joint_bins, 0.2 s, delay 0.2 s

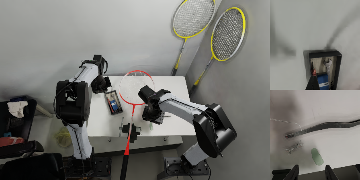R joints 36 93 56 -52 0 54, 218 -75 50, 2 1 -100, -32 -95 -2, 43. L joints -5 114 85 -56 6 -24, 390 184 61, 7 -11 -99, 31 -94 13, 1. Camera -98 39 859, 53 -3 -85, -2 -100 3

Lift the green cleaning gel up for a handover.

129 128 128 128 129 128 114 128 129 129 127 128 129 3
